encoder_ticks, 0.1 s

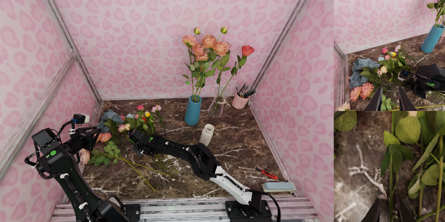R joints 61 152 133 -38 9 10, 329 235 26, 39 40 -83, 73 -68 1, 26. L joints 45 64 66 -54 60 46, 274 371 309, 84 -39 -38, -42 -91 1, 25. Camera -96 71 876, 63 -1 -77, -3 -100 -1
2739,3775,3560,1612,2148,2163,26,2562,2774,2803,1437,2735,2574,25

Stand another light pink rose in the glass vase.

2735,3800,3591,1605,2148,2159,25,2562,2774,2803,1437,2735,2574,25
